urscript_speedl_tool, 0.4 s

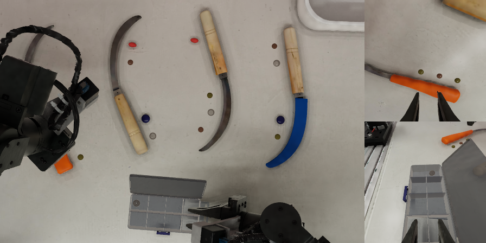R 45 643 -136, -88 47 9, 9 -3 100, 25. L -201 610 25, 2 100 10, 68 6 -73, 24. Camera 676, 3 100 7, 100 -4 0

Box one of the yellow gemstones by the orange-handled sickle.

speedl(in_tool([0.000, 0.000, 0.000, 0.00, 0.00, 0.00]), a=5) # right
rq_move(189) # right
speedl(in_tool([0.004, -0.038, 0.055, -0.06, -0.14, 0.36]), a=5) # left
rq_move(188) # left
